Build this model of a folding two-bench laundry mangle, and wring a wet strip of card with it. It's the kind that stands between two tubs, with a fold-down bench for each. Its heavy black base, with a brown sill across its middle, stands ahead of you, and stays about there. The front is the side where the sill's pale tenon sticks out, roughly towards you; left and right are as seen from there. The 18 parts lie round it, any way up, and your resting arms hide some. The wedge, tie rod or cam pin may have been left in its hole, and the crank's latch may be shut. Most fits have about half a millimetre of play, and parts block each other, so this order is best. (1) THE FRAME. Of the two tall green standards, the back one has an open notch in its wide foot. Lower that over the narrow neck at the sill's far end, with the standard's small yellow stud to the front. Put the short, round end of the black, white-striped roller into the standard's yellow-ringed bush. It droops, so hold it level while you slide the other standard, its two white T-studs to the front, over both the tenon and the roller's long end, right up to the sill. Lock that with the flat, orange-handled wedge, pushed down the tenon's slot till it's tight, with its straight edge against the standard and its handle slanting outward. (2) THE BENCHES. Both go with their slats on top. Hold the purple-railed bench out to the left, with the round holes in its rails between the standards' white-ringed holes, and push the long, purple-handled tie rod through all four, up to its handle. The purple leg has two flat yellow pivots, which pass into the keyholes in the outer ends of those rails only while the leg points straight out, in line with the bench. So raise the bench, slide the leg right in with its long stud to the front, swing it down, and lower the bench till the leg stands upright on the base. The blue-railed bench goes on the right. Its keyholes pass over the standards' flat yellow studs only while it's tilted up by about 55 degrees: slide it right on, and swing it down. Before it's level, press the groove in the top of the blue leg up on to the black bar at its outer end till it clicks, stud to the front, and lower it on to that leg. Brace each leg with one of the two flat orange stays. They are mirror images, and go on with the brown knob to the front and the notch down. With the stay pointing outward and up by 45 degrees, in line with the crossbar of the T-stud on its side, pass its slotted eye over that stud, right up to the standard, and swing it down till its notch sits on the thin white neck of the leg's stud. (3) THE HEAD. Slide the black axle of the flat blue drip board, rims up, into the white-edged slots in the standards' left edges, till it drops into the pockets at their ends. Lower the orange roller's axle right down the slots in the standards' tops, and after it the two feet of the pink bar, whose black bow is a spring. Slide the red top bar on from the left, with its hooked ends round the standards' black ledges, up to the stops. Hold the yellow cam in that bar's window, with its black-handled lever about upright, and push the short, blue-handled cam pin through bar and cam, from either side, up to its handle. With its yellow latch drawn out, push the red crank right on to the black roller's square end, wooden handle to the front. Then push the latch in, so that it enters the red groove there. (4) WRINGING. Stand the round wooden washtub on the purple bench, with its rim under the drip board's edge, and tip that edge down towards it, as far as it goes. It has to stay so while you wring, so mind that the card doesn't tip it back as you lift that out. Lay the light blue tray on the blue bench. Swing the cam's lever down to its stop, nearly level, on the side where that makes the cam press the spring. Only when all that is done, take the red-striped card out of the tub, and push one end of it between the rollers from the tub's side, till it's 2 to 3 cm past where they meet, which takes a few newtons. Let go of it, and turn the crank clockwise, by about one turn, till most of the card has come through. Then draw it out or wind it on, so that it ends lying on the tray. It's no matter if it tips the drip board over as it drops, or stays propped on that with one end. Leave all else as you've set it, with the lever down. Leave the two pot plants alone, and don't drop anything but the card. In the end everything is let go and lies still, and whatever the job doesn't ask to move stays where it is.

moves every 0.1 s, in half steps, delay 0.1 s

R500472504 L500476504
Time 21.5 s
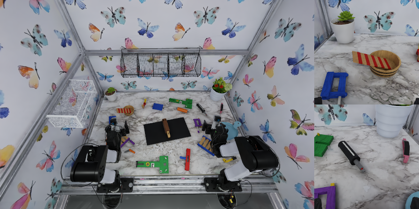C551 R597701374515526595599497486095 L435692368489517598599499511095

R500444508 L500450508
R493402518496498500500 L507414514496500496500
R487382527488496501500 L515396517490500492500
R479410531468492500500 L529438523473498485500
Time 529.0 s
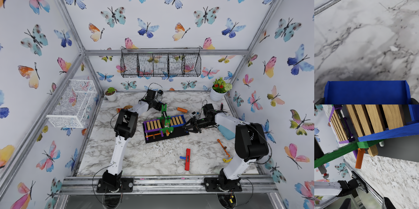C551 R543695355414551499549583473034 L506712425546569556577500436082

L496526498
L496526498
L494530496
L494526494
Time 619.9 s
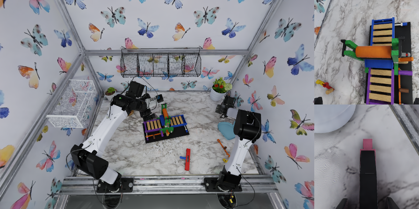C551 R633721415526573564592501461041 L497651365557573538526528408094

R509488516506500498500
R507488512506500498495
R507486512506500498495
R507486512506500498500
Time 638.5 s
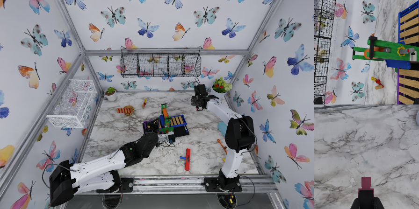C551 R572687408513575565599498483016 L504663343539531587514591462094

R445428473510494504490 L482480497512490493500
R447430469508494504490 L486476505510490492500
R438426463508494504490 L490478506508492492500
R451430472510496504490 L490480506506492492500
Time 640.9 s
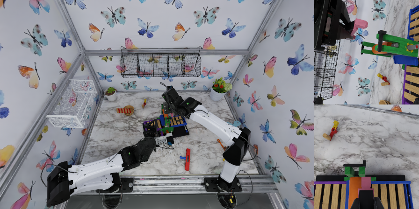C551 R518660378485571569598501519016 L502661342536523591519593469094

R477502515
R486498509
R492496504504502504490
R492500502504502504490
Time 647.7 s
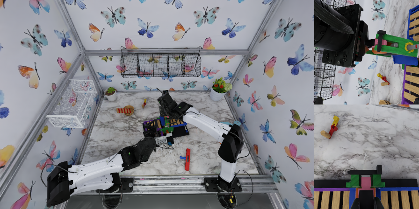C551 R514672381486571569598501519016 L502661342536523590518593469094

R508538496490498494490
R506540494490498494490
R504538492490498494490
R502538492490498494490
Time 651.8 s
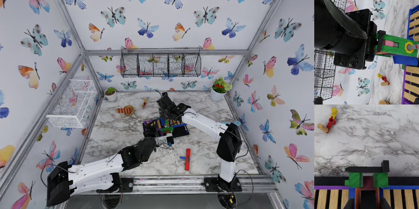C551 R513677381486573567598500520028 L502661342536523590518593469094

R507478486502502500500
R511470473500502498500
R522452455498502494500
R535434438494502492500
R541400432496498492500
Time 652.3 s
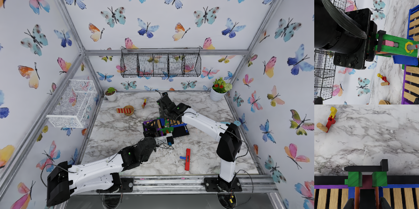C551 R514677379487574566598500519028 L502661342536523590518593469094

R547368436500496496500
R568360449504496502500
R586360458506494506500
R600396461504492504525
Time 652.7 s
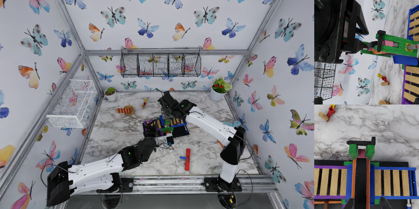C551 R519666371489578561598497522028 L502661342536523590518593469094

R606426469502492500525
R585454472502492498513
R578480468498490496500
R578490466498488498500
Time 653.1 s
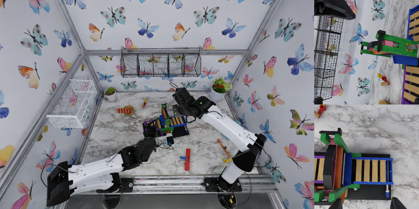C551 R533658367488580559597498523052 L502661342536523590518593469094

R576490468500490500500
R578484464502490502500
R572482461504488502500
R566486463504490502500
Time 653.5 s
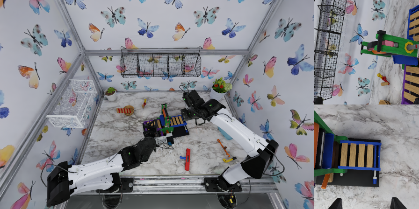C551 R546663362489585552597497525052 L502661342536523590518593469094

R564492461504490502500
R562498457504488502500
R558500457504488502500
R554502455506490504500
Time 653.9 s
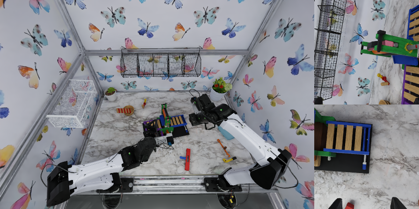C551 R557668356489587547596498527052 L502661342536523590518593469094

R550506452504492506500
R548508452504494506500
R538512450502504508500
R531520441498512508500
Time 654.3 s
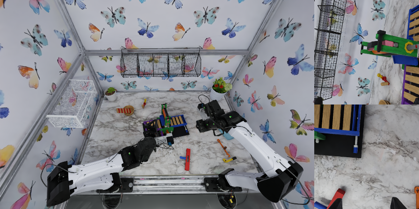C551 R566673348488590543596500527052 L502661342536523590518593469094

R525524439496518508500
R509526434492526508500
R489524431488532505500
R483516441490530504500
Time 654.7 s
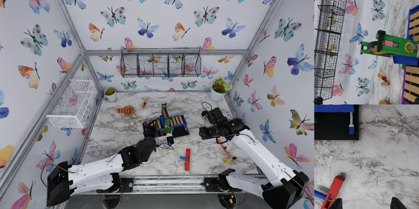C551 R568680338489593536598504519052 L502661342536523590518593469094

R483512441494538500500
R485514439496544494500
R488510449498540492500
R492508448504544490500
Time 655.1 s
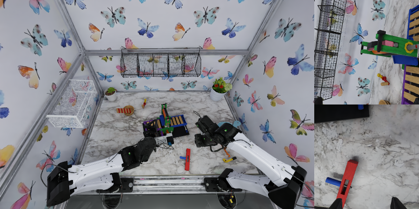C551 R561684326493596528600505508052 L502661342536523590518593469094

R497506444509548488500
R500502450513542489500
R502500448520544491500
R505496446528544491500
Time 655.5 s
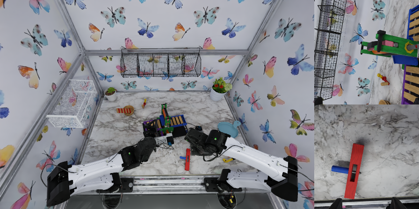C551 R556686316503596527600499493052 L502661342536523590518593469094

R508492460528534493500
R500494468534534502500
R487496473542532510500
R489494479536522510500
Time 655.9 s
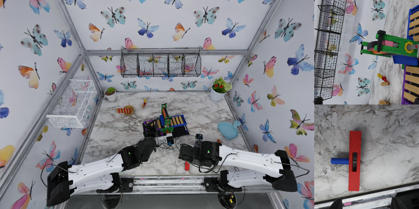C551 R552688306509593535598497481052 L502661342536523590518593469094

R484514491530516509500
R482530503526510507500
R472544499524498505500
R472548507520496505500
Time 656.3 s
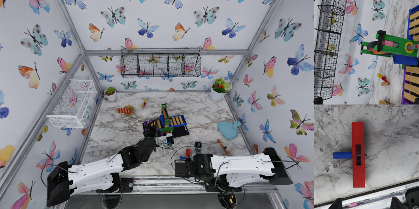C551 R549694301512590542597499476052 L502661342536523590518593469094

R479540521518498509500
R485534529516500509500
R487526527514498507500
R489508525514498507500
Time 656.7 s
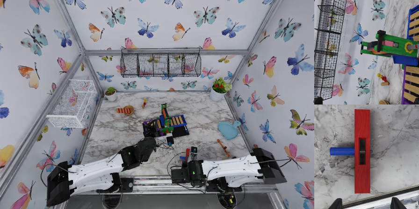C551 R547704300513589545597498477052 L502661342536523590518593469094

R495502526512496505500
R501500528512496505500
R507502530512496503500
R507502528512496501500
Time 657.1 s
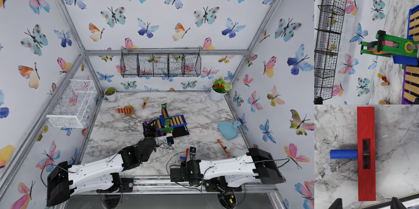C551 R546708301512589545597499475052 L502661342536523590518593469094

R505498526512496501500
R505498526512496501500
R507500526512496501500
R505496524512496501500
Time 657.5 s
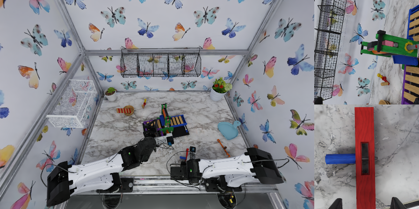C551 R547710303513589545597499475052 L502661342536523590518593469094

R503490522512494501500
R501486520512494501500
R503484518512496501500
R505484518512496501500
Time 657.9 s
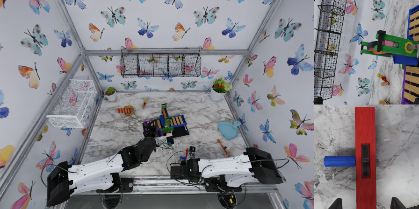C551 R547711303512589544597499475052 L502661342536523590518593469094

R505484518512496501500
R505486516512496501500
R503486512508498502500
R500490506
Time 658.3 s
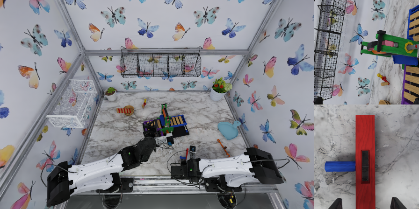C551 R547710305512587548597499477052 L502661342536523590518593469094

R500494502
hold
hold
hold
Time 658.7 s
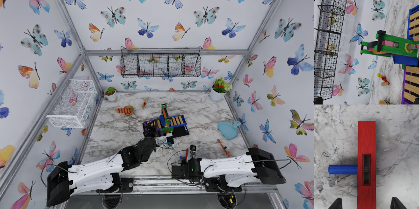C551 R547709306511586550597501477052 L502661342536523590518593469094

R504516506
R507532514
R507544520
R499546522
R489538518
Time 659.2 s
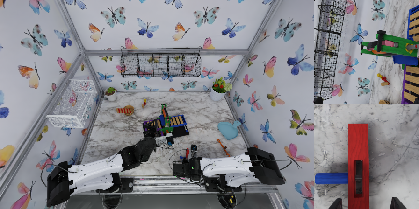C551 R550713308513586549597499476052 L502661342536523590518593469094

R487530515
R486520509
R488512505
R490508502500500500483
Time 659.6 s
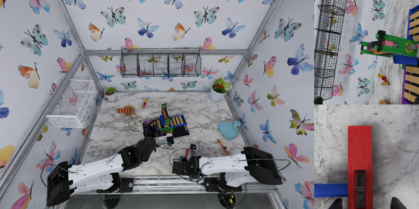C551 R549717310512586549597500477052 L502661342536523590518593469094

R494508500500500500483
R496508500500500500491
R494506500
R496506500
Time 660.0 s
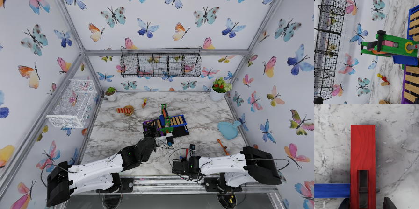C551 R549717310511586549597501477037 L502661342536523590518593469094

R498504500
R500502500500500500464
R500500500500500500464
R500500500500500500478
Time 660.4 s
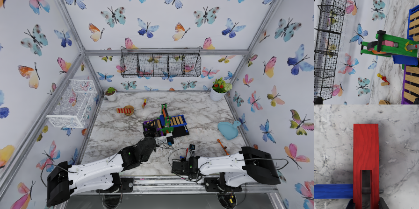C551 R548718311511586549597501477024 L502661342536523590518593469094

R502500500500500498478
R502500500500500498478
R500490498
R500480498
R500466498
R498454500
R496440502
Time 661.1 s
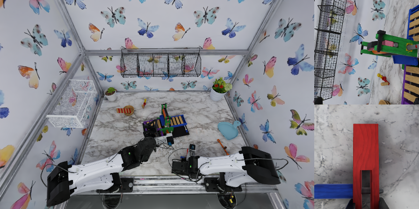C551 R549717310513586549597499477024 L502661342536523590518593469094

R498432500
R500448500
R504466498
R506482498
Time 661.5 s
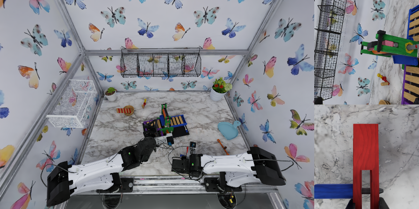C551 R548709311512586549597500477024 L502661342536523590518593469094

R504486498
R498486500
R496486500
R494486500
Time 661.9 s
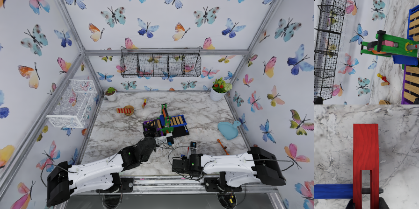C551 R549709311513586549597498477024 L502661342536523590518593469094

R494490500
R498494500
hold
hold
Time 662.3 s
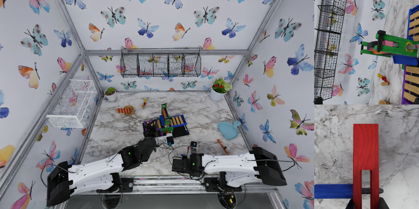C551 R549708311512586549597500476024 L502661342536523590518593469094

hold
hold
R523488485498502498490 L513508489498512502500
R545476470498506492490 L525518475494522506500
R554474466496508490490 L527522471494526506500
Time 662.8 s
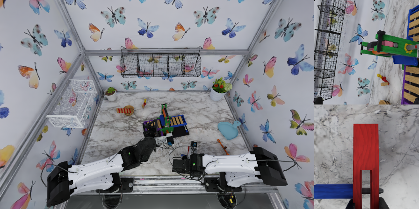C551 R550706310512586549597500476024 L502661342537524590518593468094

R566470463495506488490 L528528461494532510460
R572464461495506488490 L526532455494534510460
R572460457494502490490 L526532453493536512462
R568454451482494491490 L531538441491542512481
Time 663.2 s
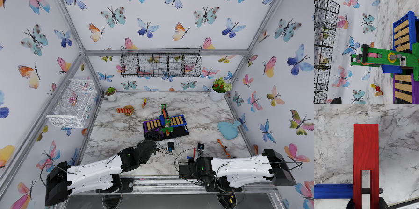C551 R557700304513586550597499476024 L506665337549527583511592463050

R565450447468486491490 L533544433491546514491
R536452456458480494490 L532550423491550514500
R512460467452476496490 L530550421491550514500
R489468481452472498490 L526544423491548512500
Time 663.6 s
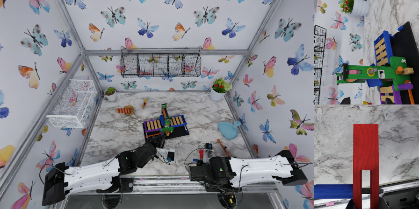C551 R562690299507591542598501482024 L511670327564534569498591458036

R473470489452468504490 L526536425494548508500
R460464496457462514490 L534540460496534508500
R452458504461458522490 L543546490496522508500
R441458515473458527490 L536532504500512504500
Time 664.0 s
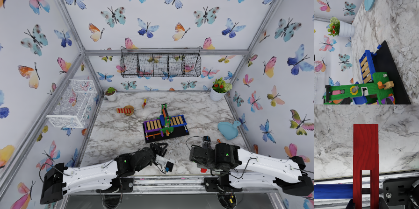C551 R559682301499597525599504490024 L515676318574539554486589456036

R433460527483458531490 L522514505500508500500
R431468527489462531490 L508486502504506494500
R424484538495472528490 L506478502504504492500
R418498550497482526490 L504482502504504494500
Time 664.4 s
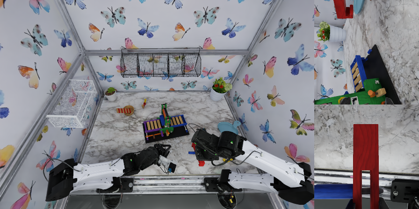C551 R554676306485597517599515501024 L518682318574543551480587454036

R417506554499488522490 L502484502504502494500
R418520548499490518490 L502486502502502494500
R420524538499490516490 L500492500
R426528533497492514490
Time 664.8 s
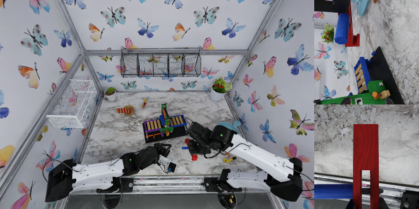C551 R546678313481597516598518504024 L519680319576541551482588456036

R435526527497494514490
R449518520497494514490 L498506500
R455518516497496512490 L498506500
R461520512498496510490 L498506500
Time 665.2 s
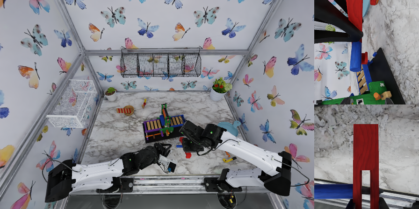C551 R540681317480597515598519505024 L519679318577540550483588456036

R463524512496496508490 L498504500
R465524510496496508490
R468524508496496508490
R470524509496496508490
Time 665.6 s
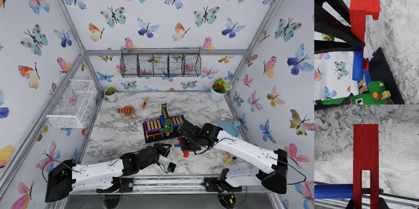C551 R537683319480597516598520506024 L519680318577540550483588456036

R470526507496496506490
R474524505494496506490
R478522501494496506490
R482518501496496506490
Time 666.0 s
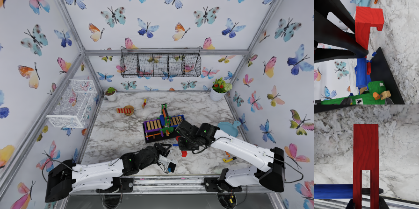C551 R536684320479597516598520506024 L519680318577540550483588456036

R482516499496496506490
R482516499496496506490
R484516499494496506490
R486514497494496506490
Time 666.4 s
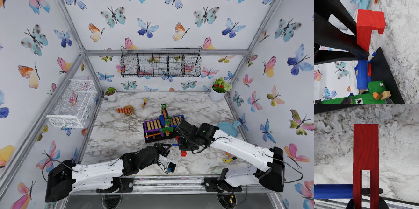C551 R535685320479596516598521506024 L519680318577540550483588456036

R488510497496496504490
R494504500
hold
hold
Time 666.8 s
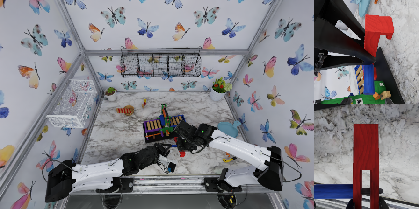C551 R533686320476596513597523507024 L519680318577540550483588456036

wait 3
L512508509502498502500
L519512515
L523514519504498504500
L525502519
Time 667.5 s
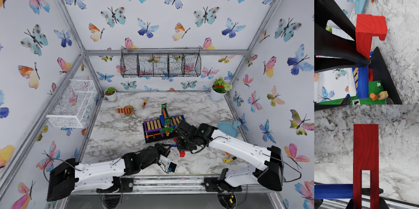C551 R533686320476596513597523507024 L519683319575543550480587455036

L527488517506500494500
L529482517506500492500
L529482515506500492500
R496496498 L527482513504500494500
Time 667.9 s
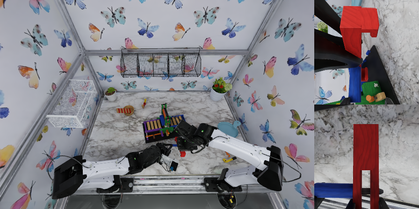C551 R534687320478597514598521506024 L521686321574544551479587455036

R494494500 L527482515504502494500
R494494500 L527480515504502494500
R496496500 L525478511504502492500
R496496500 L524476507504502492500
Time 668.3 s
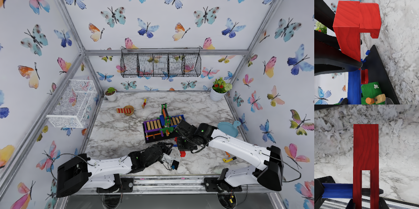C551 R534687320477597513597522506024 L523687323573544552479587455036

R498496500 L522474505504504492500
R498496500 L520474503504504492463
L520476503504504494463
R498496504 L516488501502504498485
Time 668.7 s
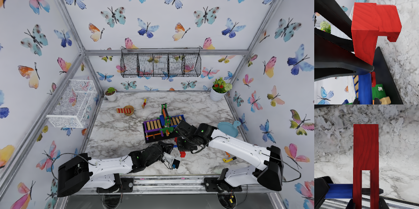C551 R534687320477597512597522507024 L524685324574542552482588456013

R498496506 L512494499502504500488
R496496504 L510494496502502500488
R494494504 L508494496502502498488
R494494504 L506494498
